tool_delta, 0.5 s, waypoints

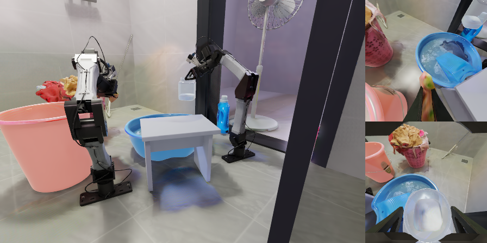R 37 107 1165, -82 52 25, 28 -2 96, 92. L -321 162 852, 17 62 77, 98 -5 -18, 14. Camera 533, 0 32 95, 100 0 0

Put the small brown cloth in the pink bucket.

R517346490517500493459 L495370440561496457486
